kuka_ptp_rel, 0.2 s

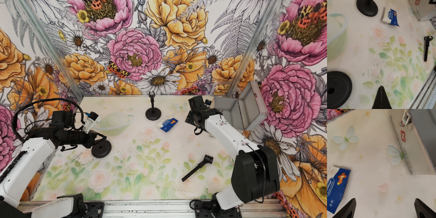R joints 15 91 70 -42 19 39, 382 -261 158, 51 -21 -84, -47 -88 -7, 88. L joints 5 71 56 -53 40 23, 269 221 192, 36 -62 -70, -53 -75 39, 0. Camera -68 -61 797, 65 -1 -76, -1 -100 0

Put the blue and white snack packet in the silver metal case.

R: PTP_REL {A1 3.29, A2 5.85, A3 5.31, A4 -3.02, A5 0.81, A6 5.34}
R: GRIP(90.7)
